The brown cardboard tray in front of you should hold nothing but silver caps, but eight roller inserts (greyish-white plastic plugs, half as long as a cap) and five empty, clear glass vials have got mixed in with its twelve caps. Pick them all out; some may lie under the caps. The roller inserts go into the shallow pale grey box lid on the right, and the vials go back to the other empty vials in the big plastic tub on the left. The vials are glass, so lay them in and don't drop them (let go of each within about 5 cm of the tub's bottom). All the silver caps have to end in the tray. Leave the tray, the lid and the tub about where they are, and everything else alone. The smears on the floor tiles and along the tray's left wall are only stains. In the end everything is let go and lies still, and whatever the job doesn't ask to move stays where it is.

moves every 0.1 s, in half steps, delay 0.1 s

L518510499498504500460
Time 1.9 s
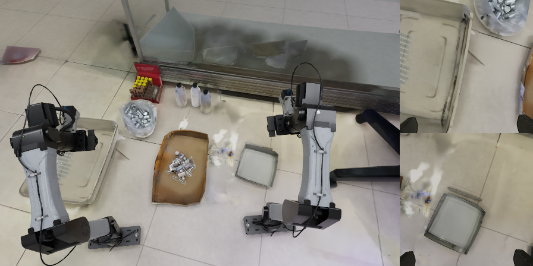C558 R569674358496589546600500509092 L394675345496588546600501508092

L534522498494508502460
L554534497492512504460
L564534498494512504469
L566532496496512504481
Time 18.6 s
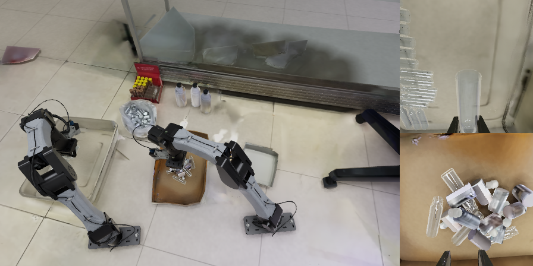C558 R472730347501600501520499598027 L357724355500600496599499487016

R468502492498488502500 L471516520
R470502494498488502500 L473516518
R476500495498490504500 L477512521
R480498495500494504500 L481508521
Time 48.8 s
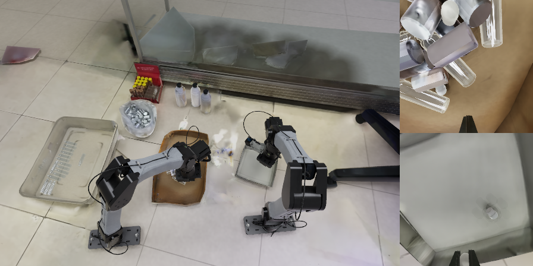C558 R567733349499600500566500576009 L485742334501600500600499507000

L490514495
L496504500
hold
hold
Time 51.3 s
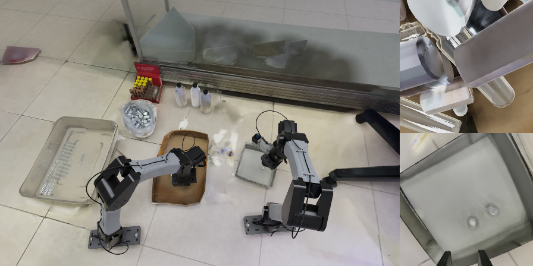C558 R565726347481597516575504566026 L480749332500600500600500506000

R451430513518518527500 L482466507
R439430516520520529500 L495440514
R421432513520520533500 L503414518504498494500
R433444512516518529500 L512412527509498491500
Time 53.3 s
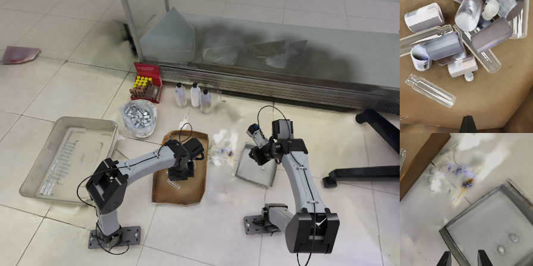C558 R549711350463586536583513554027 L478735333499600500600501506000

L481496491498472500500
L471494484498460500500
L463498476498452502500
L460504473496448504500
L458508473494446504500
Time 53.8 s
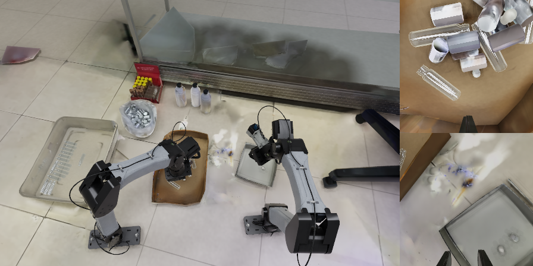C558 R549711350463586536583513554027 L475732333501600502597499522000

L457508475494444504500
L458508473494444504500
L461516476494444504529
L461526478494444504529
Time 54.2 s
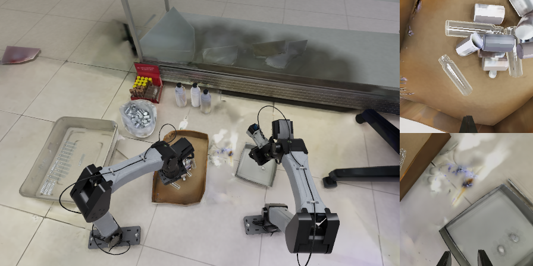C558 R549711350463586536583513554027 L469731331501600501589499546006

L475536486494444506517
L490542495496444504500
L502546500496444504500
L498554498492446505500
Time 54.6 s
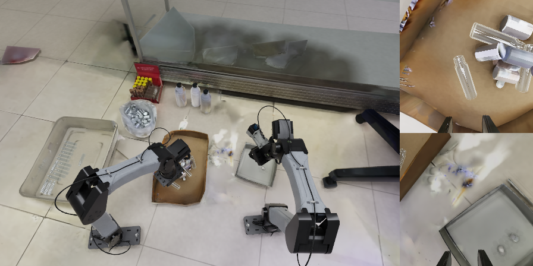C558 R549711350463586536583513554027 L467732331502600502574498567029

L493554492490458507500
L491552489491472509500
L489550487492482507500
L491552487492488507500
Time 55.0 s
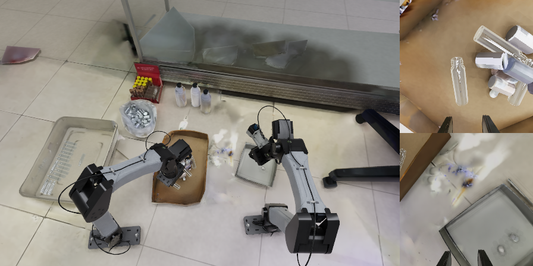C558 R549711350463586536583513554027 L468735332502600502562497578029

L487550485491490509500
L487550485491492509500
L487550485491494509500
L485548483491496509500
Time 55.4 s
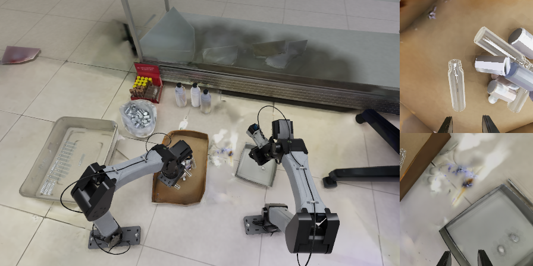C558 R549711350463586536583513554027 L469738333502600502559497581029

L485546483491496509500
L485542483491496509500
L487538485492496507500
L487538483492496507500
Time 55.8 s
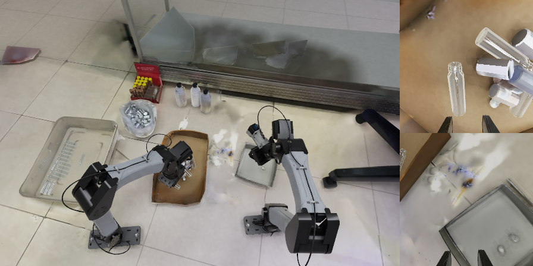C558 R549711350463586536583513554027 L469739333502600502559497581029

L487536483492496507500
L485536483491496509500
L489528487494498508500
L495516492
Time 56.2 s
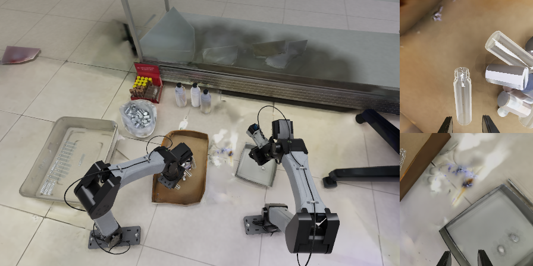C558 R549711350463586536583513554027 L467742331500600500558500581029

L498506496
hold
hold
hold
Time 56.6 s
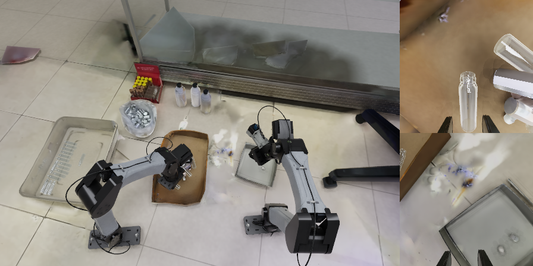C558 R549711350463586536583513554027 L467744331498600498557502582029

L500508498
L498516498498500502500
L496520496
L496520498
L500516500
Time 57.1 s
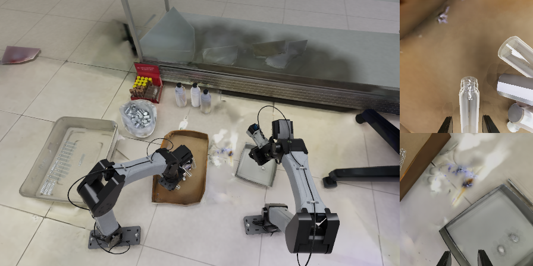C558 R549711350463586536583513554027 L466746330498600498557503582029

L502514500
L502510500502500498500
L502508500
hold
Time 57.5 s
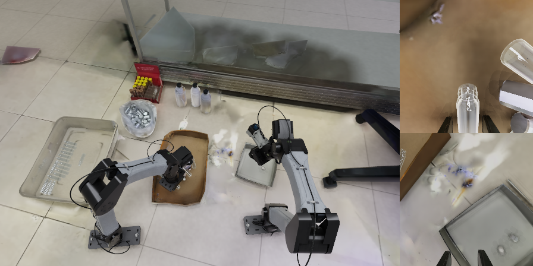C558 R549711350463586536583513554027 L467748331498600498557502582029

L502500502
hold
hold
L502500500500502500481
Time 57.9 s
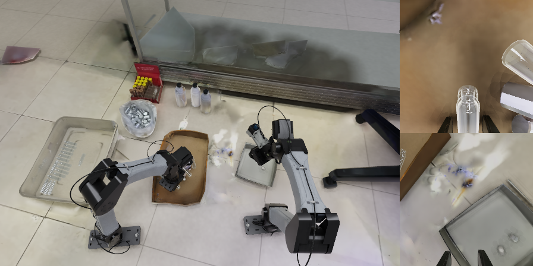C558 R549711350463586536583513554027 L467749331499600499557502582029

L502498500500500500481
L502498500500500500491
L502498502500500500494
L502498502500500500494
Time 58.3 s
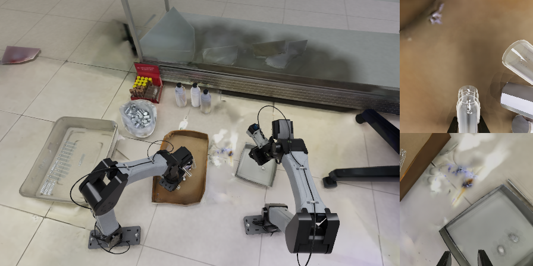C558 R549711350463586536583513554027 L467749331498600498557502582016

L502498502500500500494
L502498502500500500504
L502498502
L502478502
L502460502
L500420504
L501386510504502494500
L481386523509502491500
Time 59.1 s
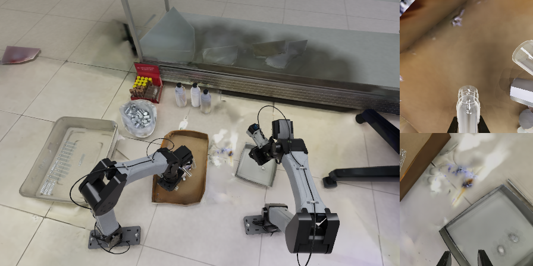C558 R549711350463586536583513554027 L465746329494600494557508582016

L460402534513502487500
L454438527509502491500
L469460518506504492500
L481474509504506494500
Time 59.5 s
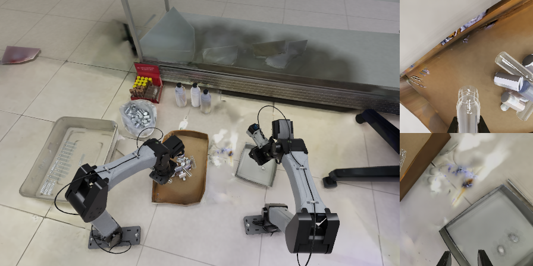C558 R549711350463586536583513554027 L459732332497600496555505583016

L482478507504506496500
L484478505504504496500
L488478503504504496500
L490480501504502496500
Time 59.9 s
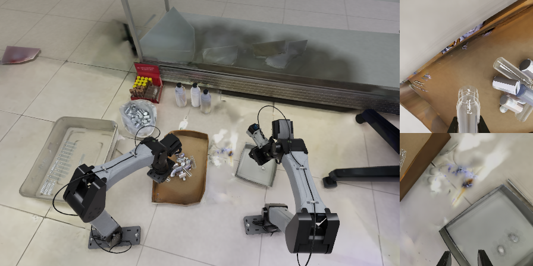C558 R549711350463586536583513554027 L458732333497600496557505582016

L492480502504502496500
L492480502504502496500
L492480502504502496500
L494484500
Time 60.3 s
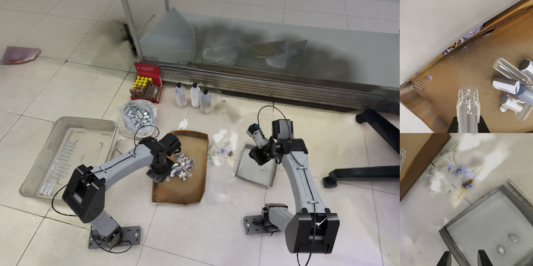C558 R549711350463586536583513554027 L457731333498600497557504582016

L496492500
hold
hold
hold
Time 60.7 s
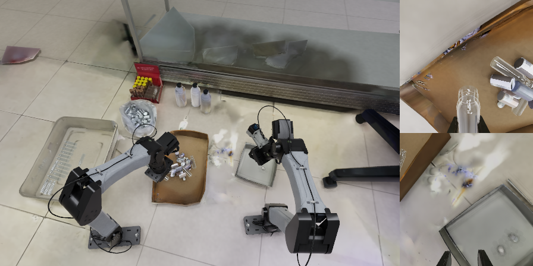C558 R549711350463586536583513554027 L457729334499600499558502582016

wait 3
R482506497498502498500 L480496499500506500500
R462510492494504496500 L460490502500512500500
R443518486488508493500 L436482502500520500500
R437526482485516491500 L426476503500526498500
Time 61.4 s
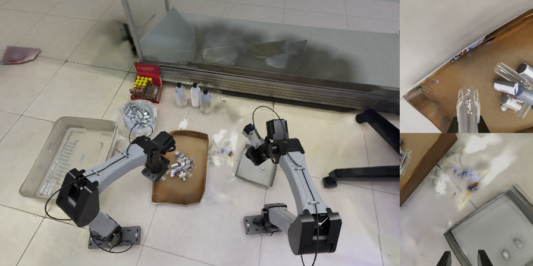C558 R544711349463586535581512557027 L452728334498600498559502581016

R437532482483520489500 L422476503500532500500
R467530490485522491500 L452486503500526500500
R468532492483524489500 L452488503500530500500
R456530493485522489500 L440488502500530500500
